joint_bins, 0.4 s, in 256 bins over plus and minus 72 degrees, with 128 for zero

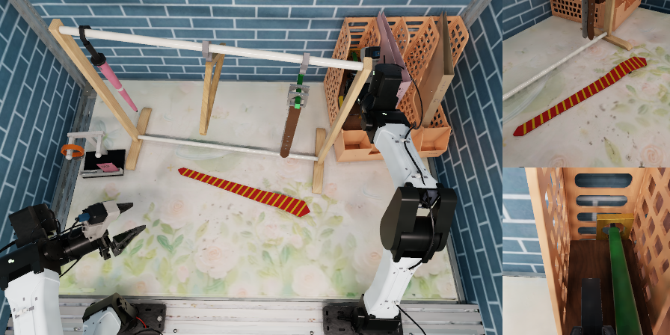R joints 0 124 101 -4 -4 -2, 630 -304 204, 89 6 -45, 6 -100 0, 12. L joints 29 56 46 -64 68 72, 216 246 230, 54 -76 -35, -82 -58 0, 60. Camera 53 -17 922, 38 0 -92, 1 -100 0

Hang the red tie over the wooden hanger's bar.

128 128 128 129 128 128 106 128 128 128 128 128 128 165
